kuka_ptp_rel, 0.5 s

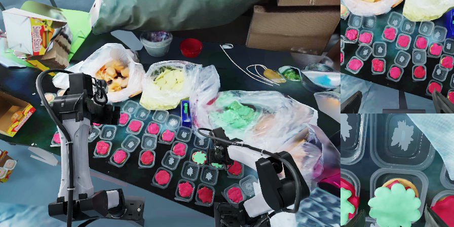R joints 24 91 40 -30 7 23, 250 -172 48, 19 -4 -98, 0 -100 4, 73. L joints 12 76 98 -85 6 11, 268 301 362, 47 -1 -88, -1 -100 0, 92. Camera -109 37 975, 55 4 -83, 7 -100 0

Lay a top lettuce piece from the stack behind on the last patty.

R: PTP_REL {A1 2.24, A2 -9.28, A3 8.89, A4 -16.43, A5 4.48, A6 6.27}
R: GRIP(80.0)
